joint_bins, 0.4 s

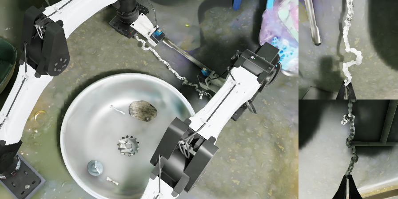R joints 2 145 138 -78 -1 -88, 509 -165 73, 9 3 -100, 100 1 9, 6. L joints 2 144 138 -78 1 89, 511 202 87, 12 -1 -99, -99 -4 -12, 6. Camera 69 -255 911, 33 30 -89, 66 -75 0

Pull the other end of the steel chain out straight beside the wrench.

127 139 132 130 130 126 0 130 139 130 130 129 133 0
